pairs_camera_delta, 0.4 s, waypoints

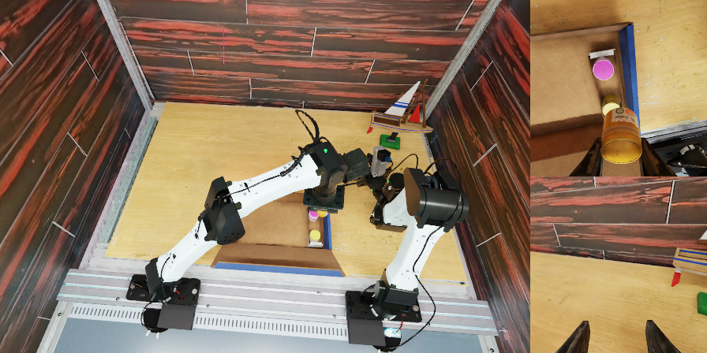R 326 -61 964, -26 -78 57, 96 -20 18, 49. L 163 92 815, 13 51 85, 97 10 -21, 31. Camera 883, 1 -55 -84

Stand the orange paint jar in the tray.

R: position x=+68 y=-3 z=+28 rotation rx=-4.4 ry=+8.6 rz=+11.6 grip=-1 | L: position x=-6 y=+22 z=+35 rotation rx=-2.1 ry=-7.6 rz=-2.4 grip=-12
